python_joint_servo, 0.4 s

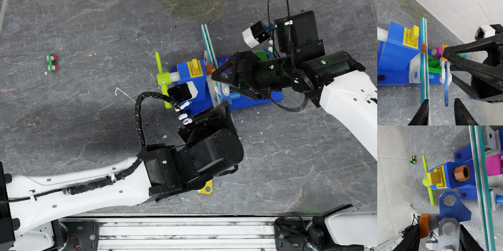R joints 20 87 65 -32 -38 40, 319 -78 183, 21 74 -64, -3 -65 -76, 47. L joints -71 94 59 -5 -43 -75, 251 -64 182, 83 -33 -46, 7 -75 65, 33. Camera 3 6 815, 32 -1 -95, -1 -100 1
right.servo_j([0.356, 1.521, 1.129, -0.559, -0.660, 0.695])
right.gripper.move(0.047)
left.servo_j([-1.235, 1.636, 1.035, -0.083, -0.745, -1.309])
left.gripper.move(0.033)

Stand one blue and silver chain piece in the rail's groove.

right.servo_j([0.356, 1.527, 1.131, -0.567, -0.654, 0.694])
right.gripper.move(0.003)
left.servo_j([-1.245, 1.643, 1.051, -0.076, -0.791, -1.318])
left.gripper.move(0.034)
